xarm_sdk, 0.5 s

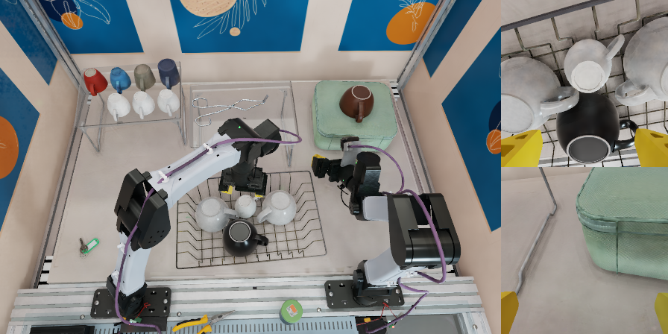R 381 -265 82, 87 25 -42, 19 -97 -17, 93. L 250 4 136, -3 0 -100, -17 -99 1, 64. Camera -144 2 964, 49 -2 -87, -4 -100 0
right.set_servo_cartesian([381.2, -265.1, 82.3, -157.7, -63.2, -8.9])
right.set_gripper_position(850)
left.set_servo_cartesian([249.8, 4.4, 135.8, 179.5, 1.9, -9.6])
left.set_gripper_position(580)

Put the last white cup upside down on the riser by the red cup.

right.set_servo_cartesian([381.2, -265.1, 82.4, -157.7, -63.3, -8.9])
left.set_servo_cartesian([258.1, -1.9, 121.6, 180.2, 0.4, -9.1])
left.set_gripper_position(577)
